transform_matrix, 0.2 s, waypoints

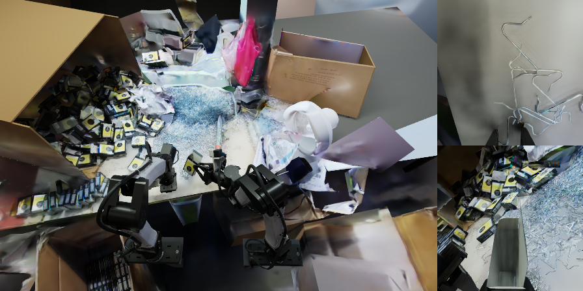R 329 79 92, 52 85 -13, 63 -48 -61, 22. L 260 196 17, -2 -1 -100, 98 19 -2, 16. Camera -92 -6 978, 51 0 -86, 2 -100 1
right matrix: 0.574 0.634 0.518 0.329 -0.234 -0.479 0.846 0.079 0.785 -0.607 -0.127 0.092; gripper: 0.022
left matrix: -0.187 0.982 -0.017 0.260 0.982 0.187 -0.006 0.196 -0.002 -0.018 -1.000 0.017; gripper: 0.016

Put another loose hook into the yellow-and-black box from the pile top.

right matrix: 0.566 0.580 0.586 0.335 -0.281 -0.532 0.799 0.069 0.775 -0.617 -0.138 0.092; gripper: 0.019
left matrix: -0.178 0.984 -0.018 0.258 0.984 0.178 -0.005 0.196 -0.001 -0.019 -1.000 0.016
